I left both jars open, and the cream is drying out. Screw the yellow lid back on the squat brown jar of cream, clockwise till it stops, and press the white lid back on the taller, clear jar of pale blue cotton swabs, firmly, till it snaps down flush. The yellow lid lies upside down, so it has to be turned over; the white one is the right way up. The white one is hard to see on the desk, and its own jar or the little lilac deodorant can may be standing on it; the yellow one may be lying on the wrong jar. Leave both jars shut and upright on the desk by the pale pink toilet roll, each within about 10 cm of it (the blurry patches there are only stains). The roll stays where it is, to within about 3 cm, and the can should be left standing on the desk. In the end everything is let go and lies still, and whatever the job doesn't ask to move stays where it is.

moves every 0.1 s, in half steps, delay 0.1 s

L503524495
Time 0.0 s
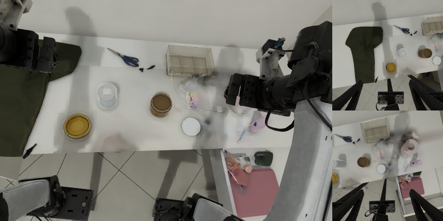C561 R564597315504590544599501488095 L443594328505589545600499491095

L507550489503500500500
L509572483
L512570486511498501500
L512564493515498503500
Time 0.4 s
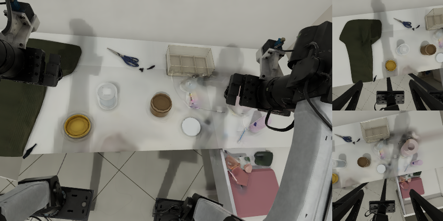C561 R564597315504590544599501488095 L445606323506591541600498491095

L512566499517498502500
L508568501517496502500
L507568502516496500500
L505540509514496502500
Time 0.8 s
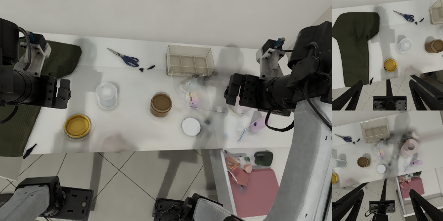C561 R564597315504590544599501488095 L447620319505590544600499491095

L506538511514498502500
L508546507516498500500
L509570495514498502500
L507546499511496501500
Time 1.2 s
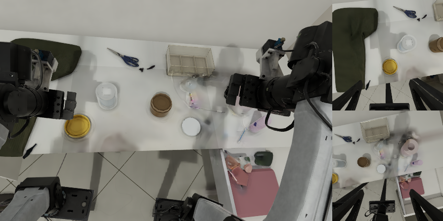C561 R564597315504590544599501488095 L449631317505589546600499491095

L507542505514496502500
L506546508516496500500
L509570495513496500500
L506546501510496500500
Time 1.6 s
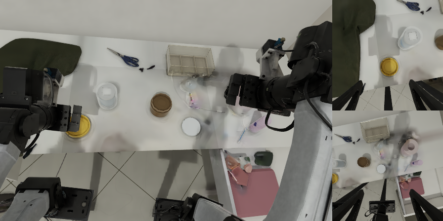C561 R564597315504590544599501488095 L450641314505588548600500491095

L505538506513496500500
L506534511514496502500
L507544502511498501500
L506538501510496500500
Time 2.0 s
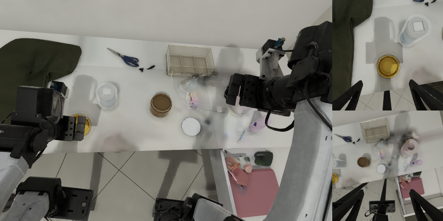C561 R564597315504590544599501488095 L452650312505587549600500491095

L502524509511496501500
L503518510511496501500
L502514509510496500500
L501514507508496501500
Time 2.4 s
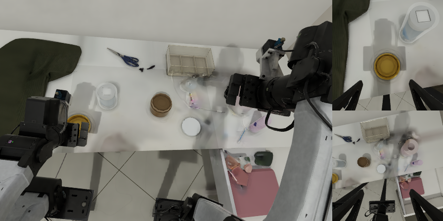C561 R564597315504590544599501488095 L452655312504585552600500491095

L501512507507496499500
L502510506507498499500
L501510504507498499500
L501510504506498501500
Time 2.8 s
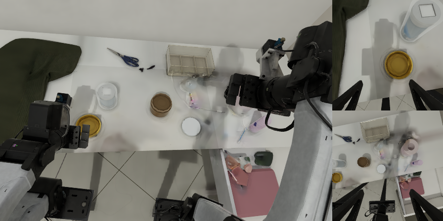C561 R564597315504590544599501488095 L452657311504585553600500492095

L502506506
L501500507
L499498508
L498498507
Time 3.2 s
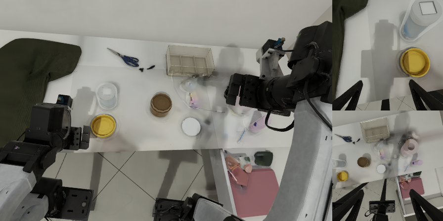C561 R564597315504590544599501488095 L453658311504584554600500492095

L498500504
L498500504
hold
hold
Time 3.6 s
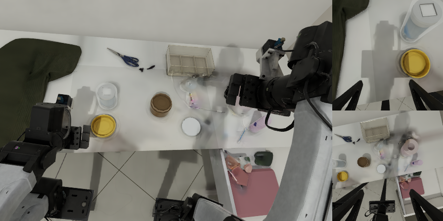C561 R564597315504590544599501488095 L452658312503584555600501493095

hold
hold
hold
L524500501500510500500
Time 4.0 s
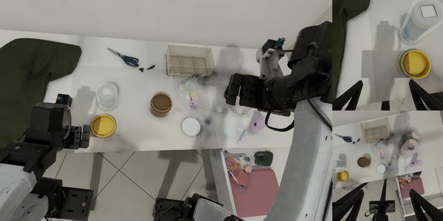C561 R564597315504590544599501488095 L452658312503584555600501493095

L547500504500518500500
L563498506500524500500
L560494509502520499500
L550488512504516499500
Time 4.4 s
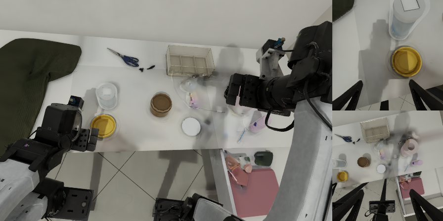C561 R564597315504590544599501488095 L460660311509585552598501481095

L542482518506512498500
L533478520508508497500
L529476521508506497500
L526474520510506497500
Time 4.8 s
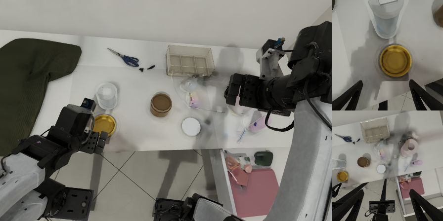C561 R564597315504590544599501488095 L467661311513586550596501473095

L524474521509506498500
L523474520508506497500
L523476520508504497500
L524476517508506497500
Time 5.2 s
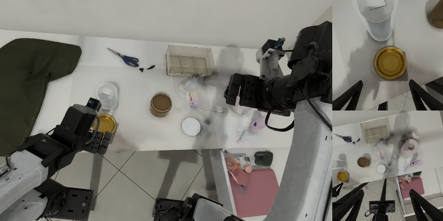C561 R564597315504590544599501488095 L470661311515585550595501469095

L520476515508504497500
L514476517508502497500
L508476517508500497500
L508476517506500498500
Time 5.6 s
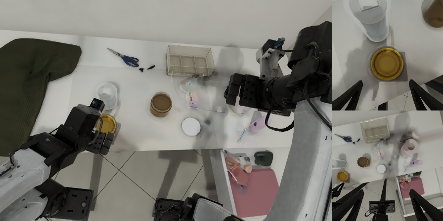C561 R564597315504590544599501488095 L472661311516585550594501467095

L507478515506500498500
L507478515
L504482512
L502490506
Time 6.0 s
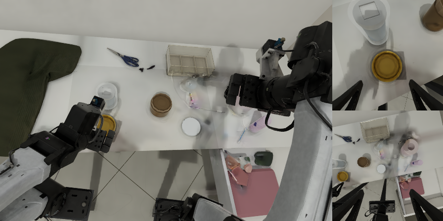C561 R564597315504590544599501488095 L472659313517584551594501467095

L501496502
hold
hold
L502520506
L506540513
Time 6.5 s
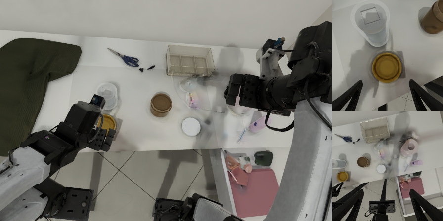C561 R564597315504590544599501488095 L473658314517584552594501467095

L511554524
L509564528
L513544536
L517522545506500495500
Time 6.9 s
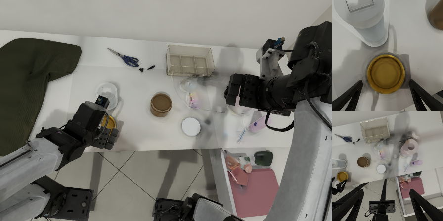C561 R564597315504590544599501488095 L474667317515586549594502467095

L513508536508500494500
L507502525506500495500
L505496516506502495500
L502500509
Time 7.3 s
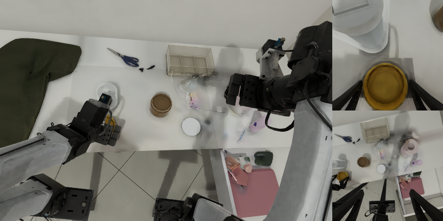C561 R564597315504590544599501488095 L476668320516584551595502468095

L501504504
L500506500
L499508498497502500495
L499508498497502500495
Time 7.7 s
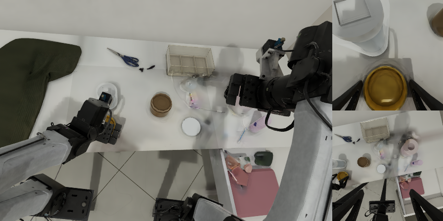C561 R564597315504590544599501488095 L476668322516583553595502468094

L498508497
L499504498
hold
L500502497
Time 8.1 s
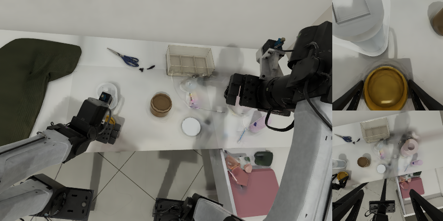C561 R564597315504590544599501488095 L476668322517584552594501467091

L499502496498500501495
L499502496498500501495
L498502497498498501494
L498502497498498501494
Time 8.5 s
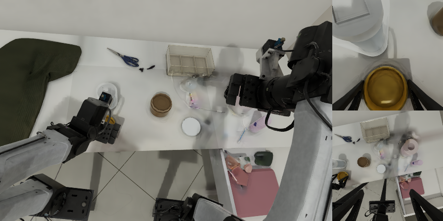C561 R564597315504590544599501488095 L476668322517584552594501467085

L498502497500500500494
L500502497500500500494
L500502497500500500494
L500502497500500500495
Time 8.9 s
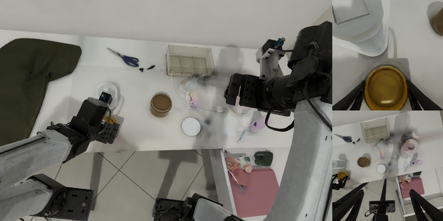C561 R564597315504590544599501488095 L476668322517584552594501467080

L498502497500500500495
R483508511510490503500 L498502497500500500507
R468514520519480508500
R452518533530468512500 L499476493
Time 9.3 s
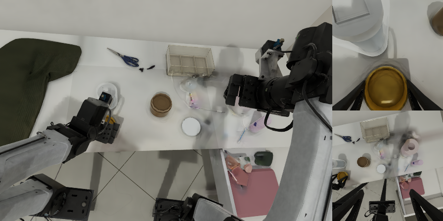C561 R563600315503590543599502490095 L476668322517584552594501467080

R439506545541458513500 L498450491
R435500553545456513500 L497424490498498497500
R433496558548454513500 L498406494498498494500
R443488550541462511500 L497426492495498497500
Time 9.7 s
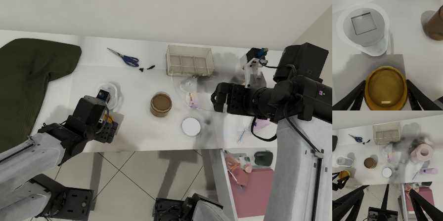C561 R556605319489583555599509506095 L476658322519581555594500467080

R441488551543460512500 L497440487492496483500
R437488552545458513500 L496446488488492469500
R428494551548452513500 L502438496488490456500
R424492552551450513500 L514424504494490447500
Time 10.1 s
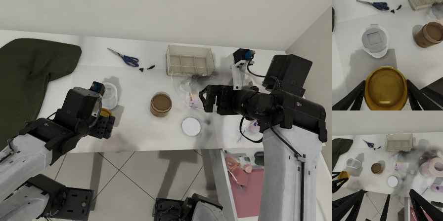C561 R548609324474573563596514524095 L474649321525580554595489471080

R424486555555450515500 L523422507496494442500
R424484555555450515500 L525422506494498441500
R422482553556450517500 L527418509496500440500
R422480553558448515500 L530414512497502438500
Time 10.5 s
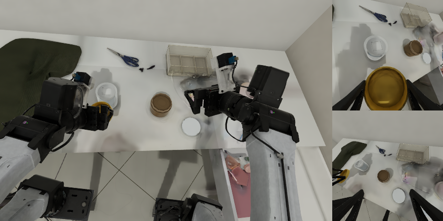C561 R539614330455558568588515545095 L474640322542573554591464478080

R424484552556448517500 L534414517498504436500
R424486549555448515500 L534412521498506436500
R425484547555448515500 L539410533501508436500
R424482542558448515500 L542410541501510436500
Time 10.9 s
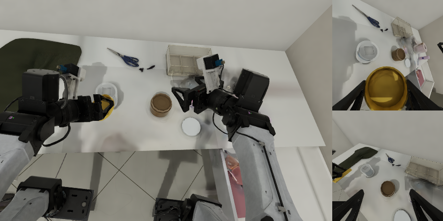C561 R531618336439543566577513562095 L476633324558562553579441482080

R424482539558448515500 L545412551503512436500
R424482537558450515500 L544412557503512436500
R426480535556450517500 L546414565506514437500
R428482531558450518500 L546416571506516437500
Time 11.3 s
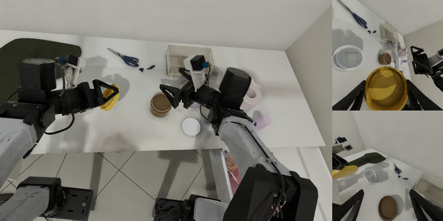C561 R520622344421523557559503581095 L482626331577543547555418486080

R430484527555450518500 L547422580507518438500
R430484522555450518500 L550426583507520441500
R449472510545462513500 L538428562512518457500
R459460509543468509500 L536426556516518462500
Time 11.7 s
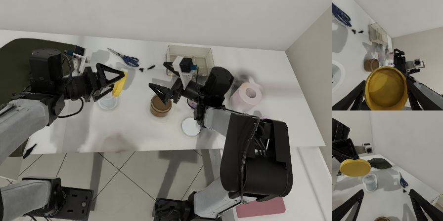C561 R511628349410507542542493590095 L487625343587525542531405491080

R468456505539474508500 L536428546517520466500
R468468508533476507500 L537440547514520469500
R470488503522478506500 L531454539509518473500
R479488499517484505500 L526452530513516477500
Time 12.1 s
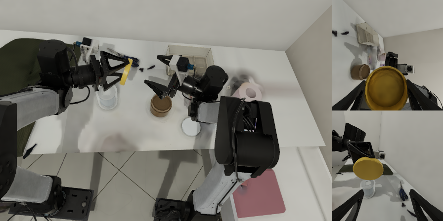C561 R508625351406498534534481592095 L491621350592511537516402490080

R485484497512490503500 L523452525514514482500
R490484497508494501500 L520456522512512486500
R490488497506494501500 L518464519510512487500
R492492499503494500500 L516470518509510488500
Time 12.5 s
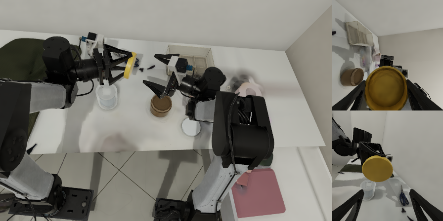C561 R507624351405496531531478592095 L493618354594504534508401488080

R492492499 L516476518507510489500
R493496501 L516478518507510492500
R496500501 L513476513508508494500
R498504501 L509480508509506495500
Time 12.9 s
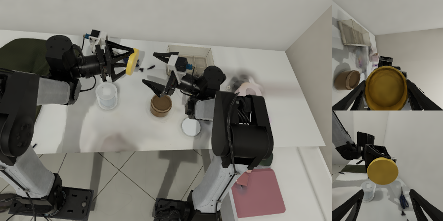C561 R506623350404495529529476593095 L495617356595499530503401488080

R501504502 L508484504508504497500
R500502500 L507488505507504499500
R500502500 L507490505507504499500
L507490505507504499500
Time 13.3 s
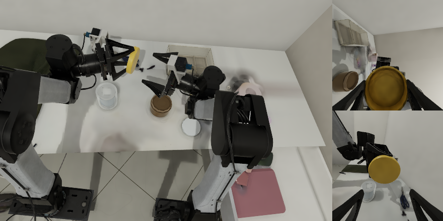C561 R506623350404495528529476593095 L495616356595498530502401487080

L505492503506502501500
L504496502
hold
hold
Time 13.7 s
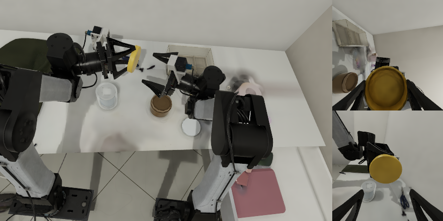C561 R506623350404495528529476593095 L496615357596497529502401485080

hold
hold
hold
R479498506
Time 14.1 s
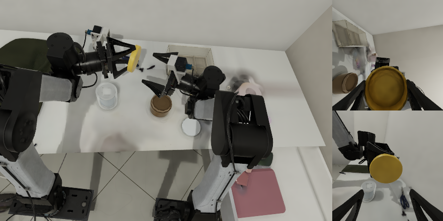C561 R506623350404495528529476593095 L496615357596497529502401485080

R460496511
R463494511
R467490513
R477488516500506500500
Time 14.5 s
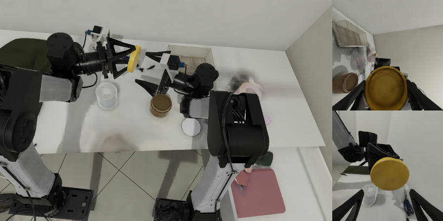C561 R499623350403495526526478594095 L496615357596498529502401485080

R475482517502506499500
R477478516503506500500
R487480513504506499500
R495466507504506499500
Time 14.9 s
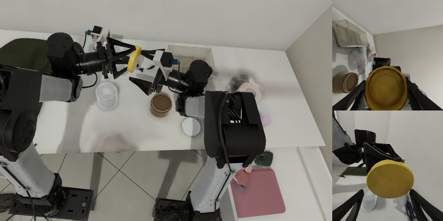C561 R495623351403496526526480594095 L496615357596498529502401485080

R498452501507506499500
R500448500507506499500
R500450500510504500500
R501464502510504500500
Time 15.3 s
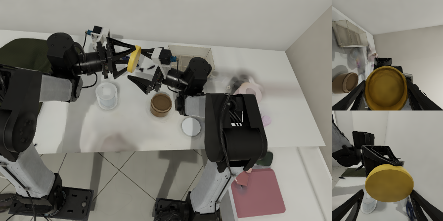C561 R494620351404497527527481594095 L496615357596498529502401485080

R502474503508504501500
R501474502508504501494
R501474502510504500494
R503476500510502500500
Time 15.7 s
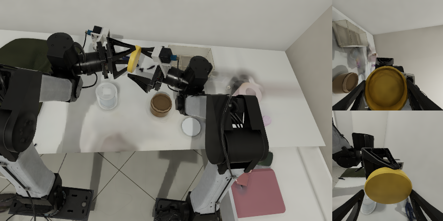C561 R495620352404497528528481594089 L496615357596498529502401485080

R502478499507502499500
R500488500
hold
R501502502500500500460
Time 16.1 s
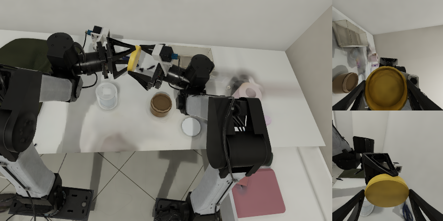C561 R495617352404496529529477593089 L496615357596498529502401485080

R500502500500500500460
R500502500500498500460
R500502500500498500460
R500502500500500500460
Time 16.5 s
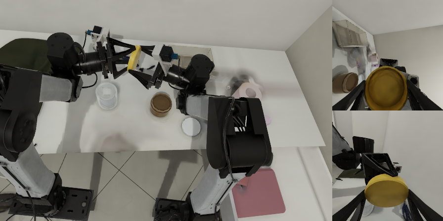C561 R495617352404496529529477593082 L496615357596498529502401485080

hold
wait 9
L500498500500502500514
L500498500500502500515
L500500500499500498510
